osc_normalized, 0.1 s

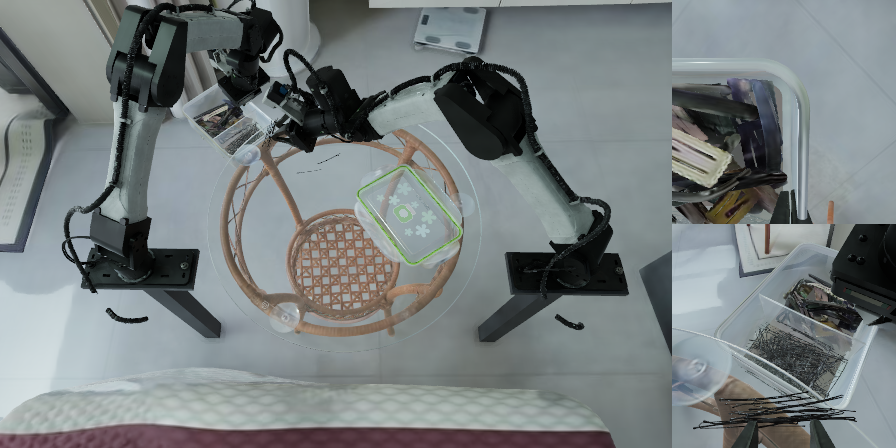R 318 159 13, 19 84 -51, 97 -23 -1, 29. L 443 259 -35, 16 23 -96, 72 -69 -5, 2. Camera -294 8 811, 44 2 -90, 2 -100 -2

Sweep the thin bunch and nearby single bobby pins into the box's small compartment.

[0.023, 0.056, 0.021, 0.014, -0.012, 0.004, 0.39, 0.000, 0.000, 0.000, 0.000, 0.000, 0.000, 1.00]
